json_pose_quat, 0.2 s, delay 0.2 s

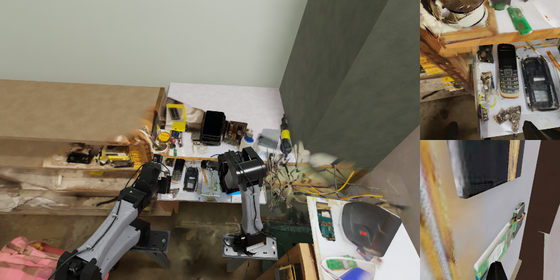R 411 -108 14, 85 1 -52, 52 2 85, 0. L 229 164 131, 66 -7 -75, -11 -99 0, 70. Camera -174 -40 1029, 56 1 -83, 6 -100 3
{"right": {"position": [0.411, -0.108, 0.014], "rotation": [0.346, 0.608, 0.625, 0.345], "gripper": 0.000}, "left": {"position": [0.229, 0.164, 0.131], "rotation": [0.019, 0.933, -0.053, 0.356], "gripper": 0.070}}

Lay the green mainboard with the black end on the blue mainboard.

{"right": {"position": [0.399, -0.119, 0.002], "rotation": [0.338, 0.651, 0.605, 0.311]}, "left": {"rotation": [0.018, 0.933, -0.054, 0.356]}}
